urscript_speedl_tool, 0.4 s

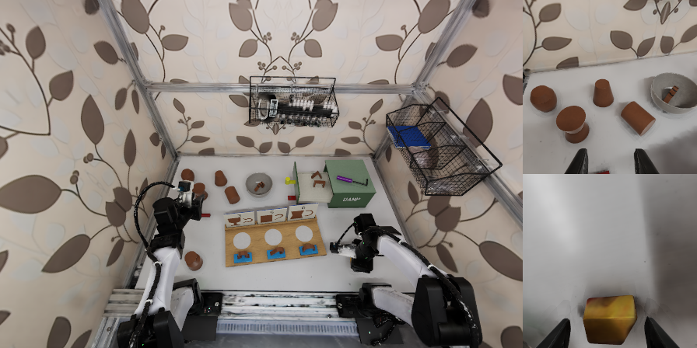R 362 870 267, 3 100 -1, 29 0 96, 58. L -248 686 452, 22 34 92, 97 0 -23, 35. Camera 898, -1 77 63, 100 1 0

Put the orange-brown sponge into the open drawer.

speedl(in_tool([-0.002, -0.004, 0.023, 0.00, 0.00, 0.00]), a=5) # right
rq_move(97) # right
speedl(in_tool([0.000, 0.000, 0.000, 0.00, 0.00, 0.00]), a=5) # left
rq_move(158) # left
